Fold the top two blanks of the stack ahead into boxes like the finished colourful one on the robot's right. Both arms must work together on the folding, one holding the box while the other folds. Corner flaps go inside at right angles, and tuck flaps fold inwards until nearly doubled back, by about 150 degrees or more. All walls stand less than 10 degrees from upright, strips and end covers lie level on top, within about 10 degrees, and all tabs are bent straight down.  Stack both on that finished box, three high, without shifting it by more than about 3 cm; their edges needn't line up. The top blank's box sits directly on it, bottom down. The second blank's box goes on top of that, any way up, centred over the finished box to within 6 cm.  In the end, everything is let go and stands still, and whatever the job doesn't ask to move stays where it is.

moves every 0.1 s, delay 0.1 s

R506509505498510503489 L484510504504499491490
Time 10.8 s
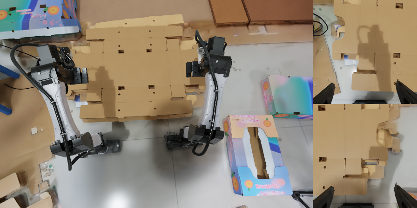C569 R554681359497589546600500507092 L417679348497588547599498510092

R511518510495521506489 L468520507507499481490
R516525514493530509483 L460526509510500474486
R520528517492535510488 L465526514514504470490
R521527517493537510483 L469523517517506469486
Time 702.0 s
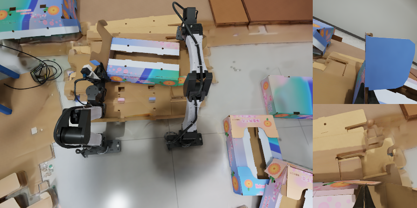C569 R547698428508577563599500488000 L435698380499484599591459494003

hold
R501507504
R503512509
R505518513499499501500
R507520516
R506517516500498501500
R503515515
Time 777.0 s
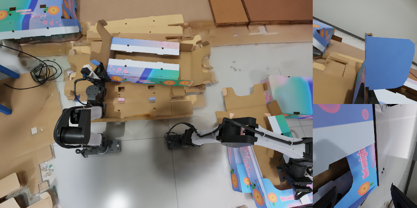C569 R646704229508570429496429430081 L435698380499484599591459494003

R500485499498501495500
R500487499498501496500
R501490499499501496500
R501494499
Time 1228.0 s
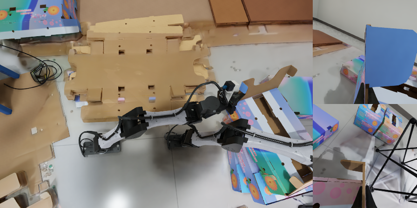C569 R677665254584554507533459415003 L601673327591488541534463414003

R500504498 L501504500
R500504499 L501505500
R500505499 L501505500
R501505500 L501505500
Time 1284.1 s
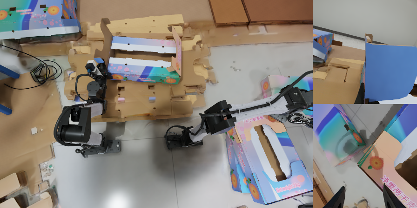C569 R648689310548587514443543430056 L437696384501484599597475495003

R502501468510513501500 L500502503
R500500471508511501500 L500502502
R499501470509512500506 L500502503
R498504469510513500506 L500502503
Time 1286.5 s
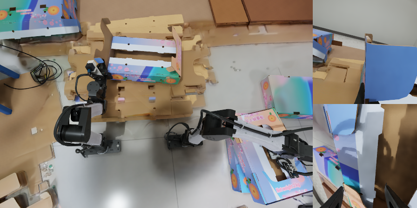C569 R649705273552585514417553482062 L437696384501484599597475495003

R498494501 L500502502
R498494501 L500502502
R498495501 L500502503
R499498501 L500502503
L500502502
L500501503
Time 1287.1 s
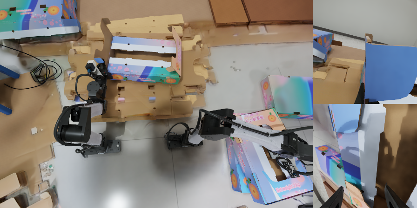C569 R649704273553584514418555482062 L437696384501484599597475495003

L500501503
L499501502
L499501502
L500501503
R504502499500500499510 L500501502
R508504499500500498510 L500501502
R510505499501500498513 L499501503
R511508500501500498509 L499501503
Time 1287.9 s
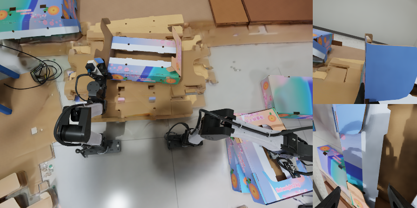C569 R650703273555582514420557481073 L437696384501484599597475495003

R512515501 L500501502
R512523503 L500501502
R513528505502500504500 L500501502
R514531505503501505500 L499501503
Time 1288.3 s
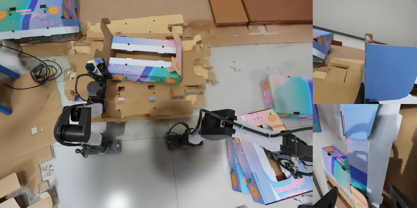C569 R654705272559579513423561480079 L437696384501484599597475495003

R512528506502501504500 L499501503
R510524507502501504500 L500501502
R508521506502501504500 L500501502
R509521505501501504500 L500501503
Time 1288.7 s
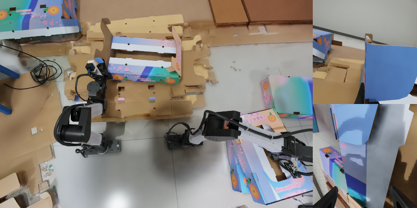C569 R657710273559580514423561481079 L437696384501484599597475495003

R506514504501501504500 L500501503
R504506504501501504500 L499501502
R502498503501501504500 L499501503
R502491503501501503500 L500501503
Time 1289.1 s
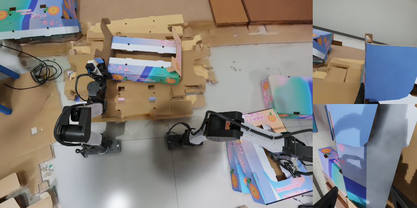C569 R658712273558580515422560482079 L437696384501484599597475495003

R506485502 L500501502
R506484501 L499501503
R507484501 L499501503
R507483501 L500501503
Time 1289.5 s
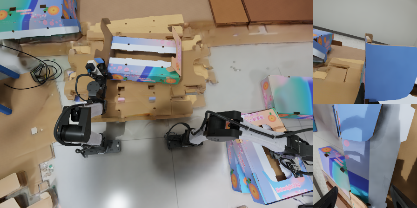C569 R657707273557581515421559482079 L437696384501484599597475495003

R509484501 L500501502
R509486502 L499501503
R510488502 L499501503
R511488503 L500501503
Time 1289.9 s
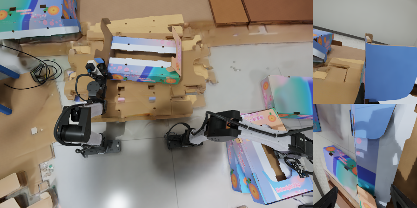C569 R658701273557580515422559482079 L437696384501484599597475495003

R510493503 L500501502
R509498502 L499501502
R506502502 L499501503
R506504502 L500501502
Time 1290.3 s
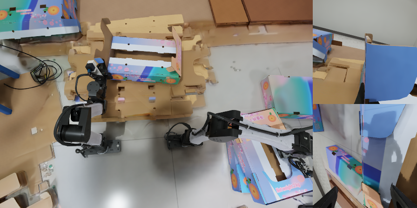C569 R659697274558580515422560482079 L437696384501484599597475495003

R504507502 L500501502
R503510502 L499501503
R502512502 L499501503
R500516501 L499501503
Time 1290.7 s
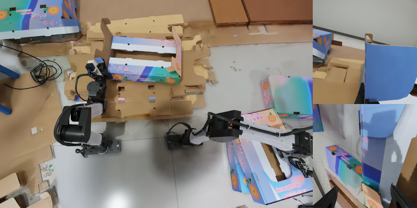C569 R659698274558580515422560482079 L437696384501484599597475495003

R498518501 L500501503
R497516501 L500501503
R498510501 L500501503
R498507501 L499501503
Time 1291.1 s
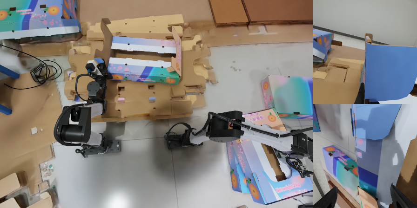C569 R659703274556581515421558482079 L437696384501484599597475495003

R498505500 L499501502
R497505500 L499501503
R496505500 L499501503
R495504500 L500501502
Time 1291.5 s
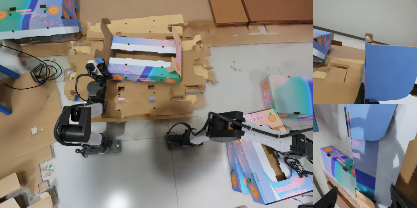C569 R659705274556582516420558482079 L437696384501484599597475495003

R493502499 L500501502
R494498500 L499501503
R496495500 L499501503
R498495500 L500501502
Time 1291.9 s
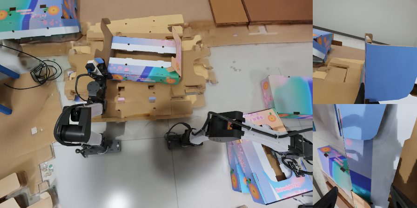C569 R658707274555582516420557483079 L437696384501484599597475495003

R498496500 L500501502
R498496500 L499501503
R498496500 L499501503
R498497500 L499501503
R499498500 L499501503
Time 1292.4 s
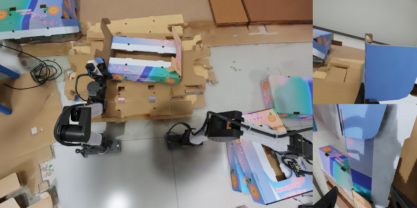C569 R657706274556581516420558482079 L437697384501484599597475495003

L499501503
L500501502
L500501502
L500501503
L499501503
R496494500500492498500 L499501503
R492488501499484497500 L499501503
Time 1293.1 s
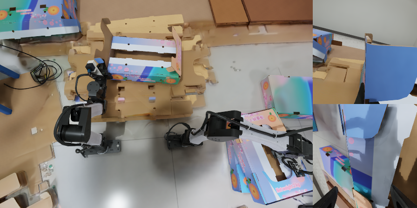C569 R657706274556581515421558482079 L437697384501484599597475494003

R489483504499477495500 L499501503
R491477508499473492500 L499501502
R494474515500471489500 L500501502
R494477520500470489500 L500501503
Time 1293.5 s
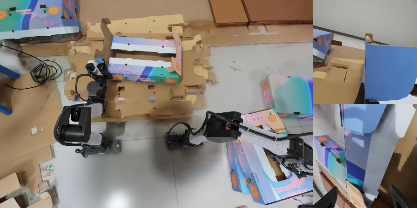C569 R653704274553581525425558468079 L438697384501484599597475494003

R493482525500470489505 L499501503
R493484527500470488505 L499501503
R491486529500470489500 L499501502
R490487531501470489500 L499501502
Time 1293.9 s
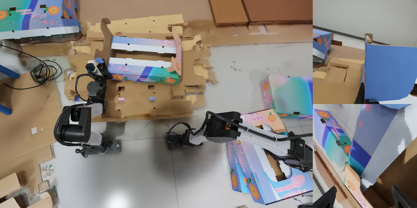C569 R649702280549578539440562450084 L438697384502484599597475494003

R490487531501470489500 L499501503
R490487533501470488500 L499501503
R491488533501470488500 L499501502
R492489532501470488500 L500501502
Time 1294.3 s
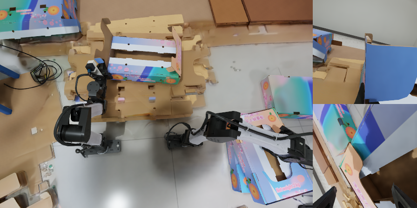C569 R644702288541576551459565436084 L438697384502484599597475494003

R492490530502470489505 L500501502
R494493527502470489505 L499501503
R499497519502478491500 L499501503
R501501517503480492500 L499501503
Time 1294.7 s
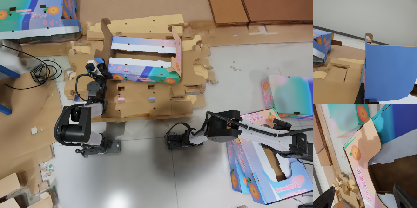C569 R639700296531573561483567428088 L438697384502484599597475494003

R499501517503481494500 L499501503
R498501518503481495500 L499501503
R502500514503486495500 L500501503
R503499512503488495500 L500501503
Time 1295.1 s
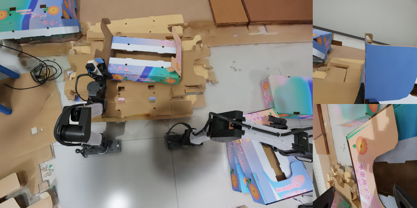C569 R637701300523572565498567426088 L438697384502484599597475494003

R502499511504488496500 L499501503
R501500512504488497500 L499501503
R501501513504487497500 L499501502
R501501513504487497500 L499501503
